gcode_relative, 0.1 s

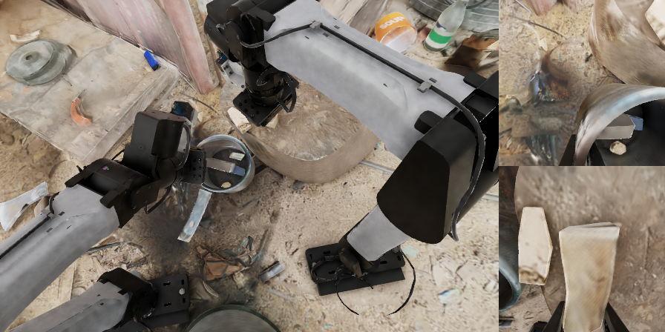R 290 -102 187, 15 -10 -98, 54 -83 16, 35. L 261 62 117, 52 -29 -80, -40 -92 8, 11. Camera -12 -33 643, 40 -2 -92, -18 -98 -5

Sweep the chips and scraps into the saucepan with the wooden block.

T1 G91 G1 X0.0 Y0.0 Z0.0 A0.0 B0.0 C0.0 S27.6
T2 G91 G1 X4.7 Y1.0 Z-1.1 A0.6 B0.7 C0.0 S0.0
